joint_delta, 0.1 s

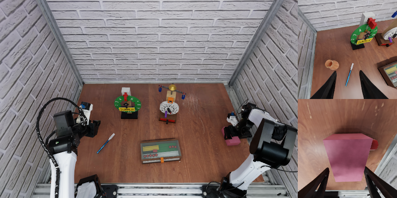R joints -25 103 67 -55 -1 -29, 280 -433 45, -3 1 -100, 7 -100 -2, 81. L joints 18 49 50 -43 23 19, 271 320 239, 76 -16 -63, -20 -98 1, 52. Camera -108 50 896, 62 0 -79, 0 -100 0

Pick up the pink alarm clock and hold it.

R498508489536498499501 L500500500500500500501
